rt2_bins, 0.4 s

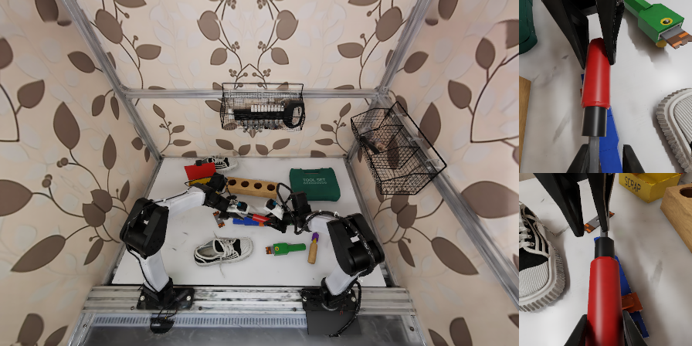R 293 -76 76, 18 83 -52, 95 -28 -11, 29. L 307 32 96, -8 -71 -70, -94 29 -18, 26. Camera -123 -57 912, 63 1 -77, 1 -100 -1

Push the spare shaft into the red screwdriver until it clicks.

0 128 128 128 128 128 128 255 129 138 140 127 132 133 182
